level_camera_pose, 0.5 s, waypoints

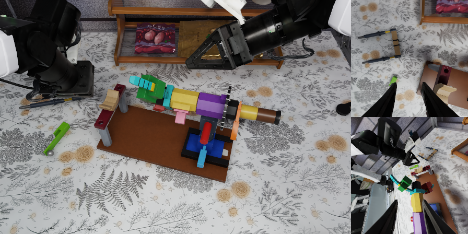R 43 334 366, -87 49 -2, 30 56 77, 49. L -210 468 416, 0 90 44, 100 0 2, 53. Camera 590, 1 81 59, 100 -1 0
R511584342413549498530556577049 L448617354500590544600500502053

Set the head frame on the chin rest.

R511583341413549498530556577049 L438628365494582558598495518053
